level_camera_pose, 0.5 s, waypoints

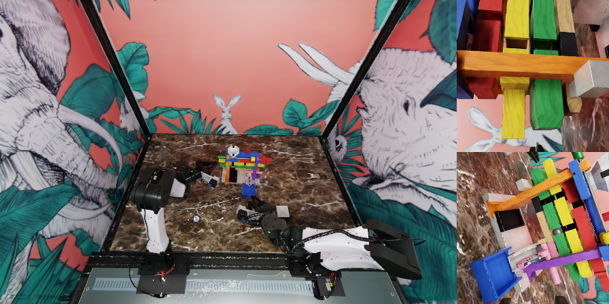R 110 731 341, -38 27 89, 36 -84 41, 30. L -59 756 554, 80 9 60, -1 99 -13, 0. Camera 874, 1 77 64, 100 -1 0
R528683335462527589536416541030 L485689388580509560499599487000

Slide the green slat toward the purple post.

R528683335462527589536416541029 L485691389579510560498599486000
